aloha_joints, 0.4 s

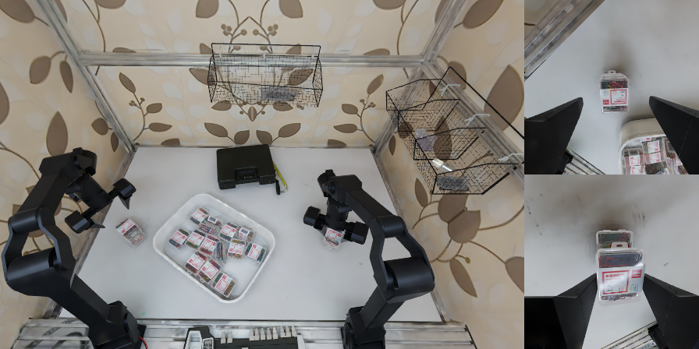R joints 8 100 71 -68 6 36, 278 -283 64, -11 -12 -99, -46 -87 15, 47. L joints 20 103 90 -76 1 -33, 314 417 128, 1 -2 -100, 80 -60 2, 79. Camera -57 -56 791, 64 1 -77, 1 -100 0
[0.353, 1.805, 1.567, -1.330, 0.018, -0.569, 0.92, 0.140, 1.746, 1.234, -1.182, 0.103, 0.634, 0.55]

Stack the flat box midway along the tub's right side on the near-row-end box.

[0.353, 1.805, 1.567, -1.330, 0.018, -0.569, 0.92, 0.129, 1.762, 1.246, -1.183, 0.106, 0.618, 0.47]
